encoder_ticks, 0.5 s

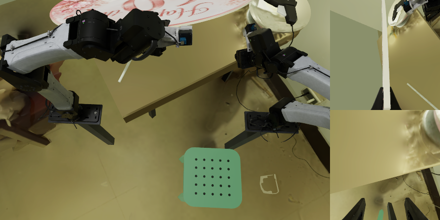R joints 38 59 37 -33 14 17, 239 -265 362, 58 15 -80, 28 -96 1, 56. L joints -86 90 113 -64 -44 34, 144 38 656, 74 -49 -47, -58 -12 -80, 7. Camera -259 25 1187, 30 1 -95, 5 -100 0
2480,2725,2470,1670,2206,2244,56,1071,3074,3330,1325,1546,2433,7

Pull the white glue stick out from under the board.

2770,3078,2595,1930,2488,2493,56,1071,3074,3330,1326,1546,2433,1
